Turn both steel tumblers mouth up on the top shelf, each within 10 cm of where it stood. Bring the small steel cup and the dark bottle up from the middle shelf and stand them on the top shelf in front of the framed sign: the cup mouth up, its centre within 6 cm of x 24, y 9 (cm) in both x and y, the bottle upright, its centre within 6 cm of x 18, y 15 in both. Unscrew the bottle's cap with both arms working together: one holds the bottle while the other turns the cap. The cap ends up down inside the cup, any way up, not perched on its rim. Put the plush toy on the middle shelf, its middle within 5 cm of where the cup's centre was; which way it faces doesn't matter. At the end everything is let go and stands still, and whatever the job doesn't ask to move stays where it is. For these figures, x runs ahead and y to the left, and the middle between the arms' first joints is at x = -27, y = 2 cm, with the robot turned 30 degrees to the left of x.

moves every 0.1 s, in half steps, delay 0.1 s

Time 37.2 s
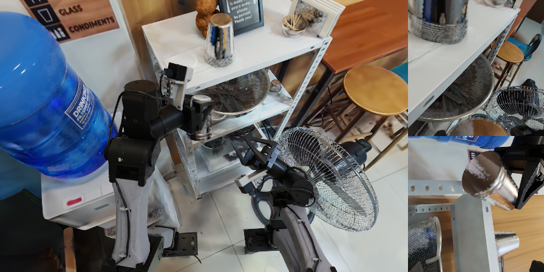C561 R519645325419458542527411464092 L497618339565534568576472441054

R467544464535486471500 L501566466484502512490
R469546465535484471500 L501564466484504512490
R469548469533484473500 L503564466484504512490
R479544480522490479500 L500542472491502509490
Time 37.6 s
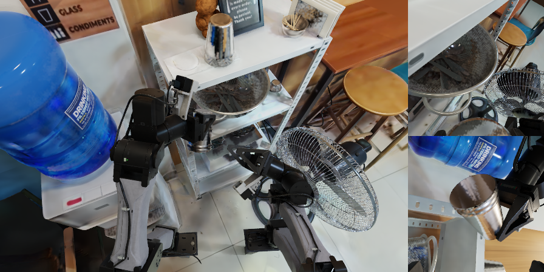C561 R515648320411464527518417447092 L498629337564545562577469444054

R481540481519490483500 L500538472493502507490
R484536485517492484500 L500534474493502507490
R484536487514492486500 L500534472493502507490
R487532492508494489500 L500526476495502505490
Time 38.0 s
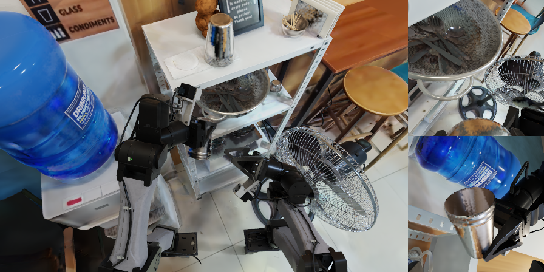C561 R512651317407469517513424437092 L498635335563551559577468445054

R490528498503496492500 L500524478497502504490
R492524501501498494500 L500520478497502504490
R493522503501498496500 L501518478
R493520505501498496500 L501516480500504502490
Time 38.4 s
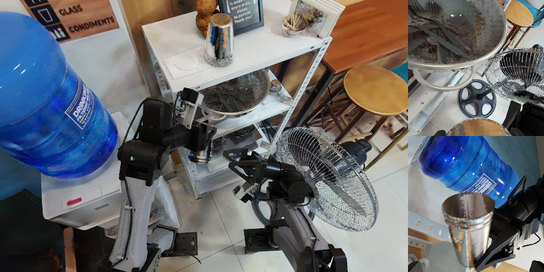C561 R511653315404473512511429430092 L499640334562555556578467446054

R493520507 L501518480497504504490
R493518507498498498500 L501516480
R493514505 L501512480
R495510505 L499510482
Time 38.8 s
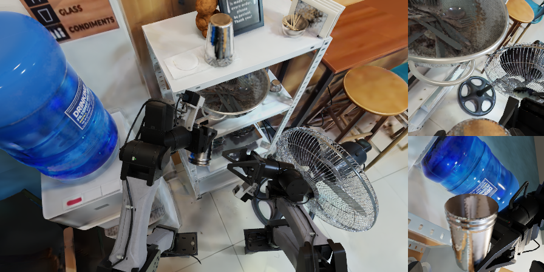C561 R510655315403476510510431429092 L499642333562557554578466447054

R497508506494502501500 L499502484
R497508506492502501500 L499500484
R497508508492502501500 L499500484
R499506506491502503500 L499500484
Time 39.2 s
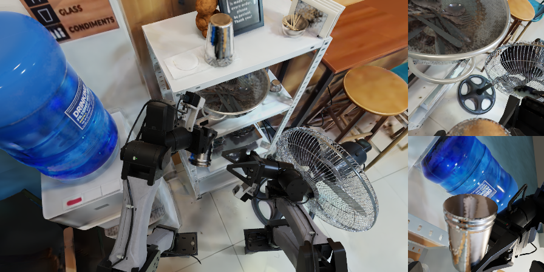C561 R510655315403476509510433427092 L499643333562558554578466447054

R499506508489502502500 L500498486
R501506508491502503500 L501496492
R501504508491502503500 L500500500
R501504506496502501500 L499502504
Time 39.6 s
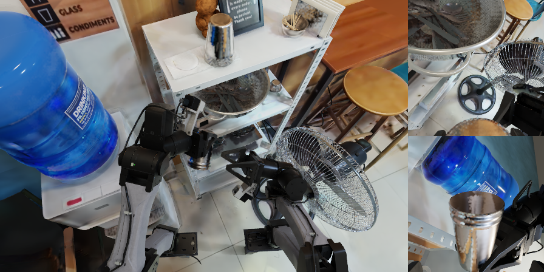C561 R510656315403476509510431428092 L499643330562557554577467445054

R501504504 L499502504
R502504502 L499500504
hold
L499500504
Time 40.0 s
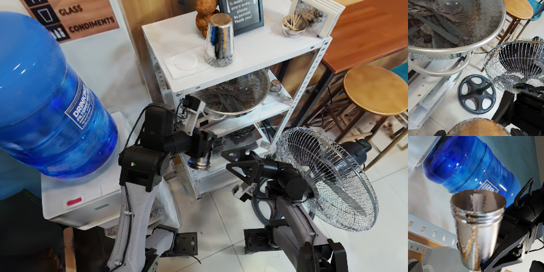C561 R510656316403476510510430429092 L499643330562557554577468445054

hold
hold
hold
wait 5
R475504516488504500500
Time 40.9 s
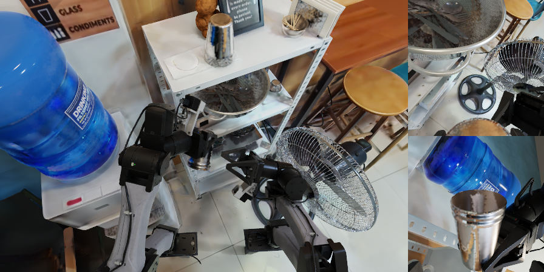C561 R510656316403476510510429430092 L499643330562557554577468445054

R448506534478508500500
R452504535480510499500
R453488531494512499500
R456474521508512499500
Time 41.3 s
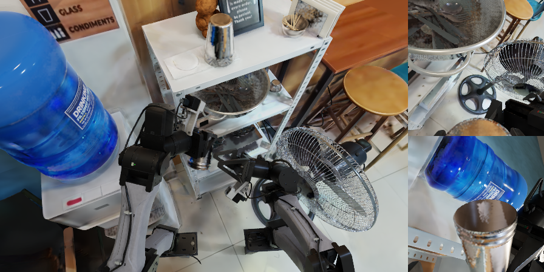C561 R503658317403477512511423438092 L499643330562557554577468445054

R459466506516506501500
R465464505518506501500
R469470505516506501500
R469470503516504501500
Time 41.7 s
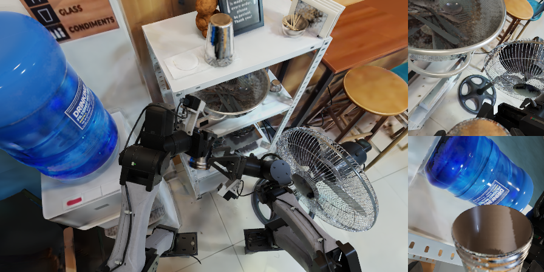C561 R497656318404477514510424436092 L499643331562557554577468445054

R476470500516502501500
R480470499516500501500
R483470495516498503500
R481468491516496503500
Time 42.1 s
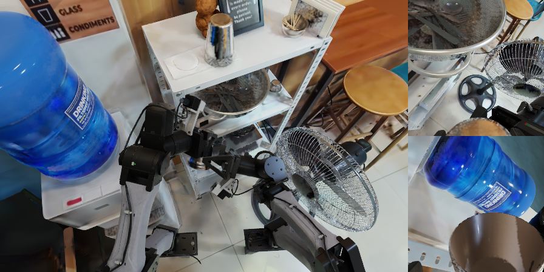C561 R493656319404477514509425435092 L499643331562557554577468445054

R480468489516496503500
R480466489516496503500
R485468490516498503500
R493470493514498502500
